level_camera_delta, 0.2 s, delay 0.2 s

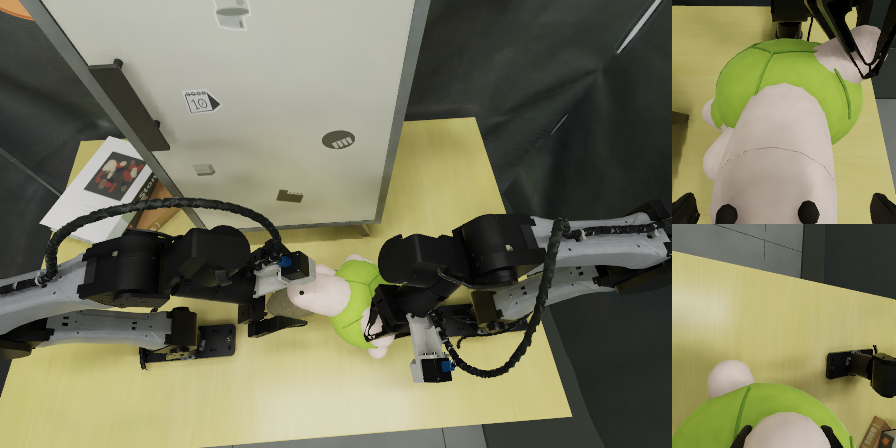R 65 606 109, -49 79 -37, -82 -56 -12, 37. L -66 572 168, 75 66 6, 8 0 -100, 93. Camera 854, -1 89 46, 100 1 0

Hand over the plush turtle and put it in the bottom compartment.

R500500500500500500463 L516505504500501498500
